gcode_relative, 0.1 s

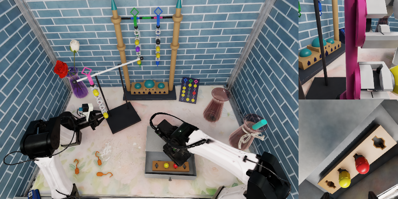R 184 -129 118, 8 2 -100, -75 -66 -7, 43. L 415 228 143, 48 -88 0, -88 -48 1, 20. Camera -89 -39 847, 65 3 -76, 1 -100 -3

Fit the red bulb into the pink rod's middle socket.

T1 G91 G1 X-0.1 Y-0.1 Z0.4 A0.0 B0.0 C0.0 S41.8
T2 G91 G1 X0.0 Y0.0 Z0.0 A0.0 B0.0 C0.0 S8.3
